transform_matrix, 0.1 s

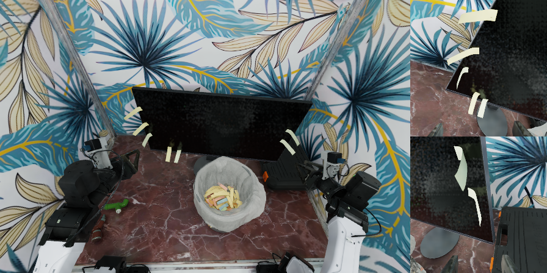R 298 -370 313, 93 33 -18, 30 -94 -16, 43. L 293 256 371, 95 -22 -22, -10 -88 46, 65. Camera -74 21 847, 69 -4 -72, -2 -100 3
right matrix: 0.228 0.299 0.927 0.298 -0.097 -0.940 0.327 -0.370 0.969 -0.164 -0.185 0.313; gripper: 0.043
left matrix: 0.294 -0.098 0.951 0.293 0.418 -0.881 -0.221 0.256 0.859 0.462 -0.218 0.371; gripper: 0.065

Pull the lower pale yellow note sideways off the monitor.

right matrix: 0.244 0.373 0.895 0.318 -0.101 -0.908 0.406 -0.368 0.965 -0.190 -0.183 0.318; gripper: 0.042
left matrix: 0.294 -0.098 0.951 0.293 0.418 -0.881 -0.220 0.256 0.860 0.462 -0.218 0.371; gripper: 0.063
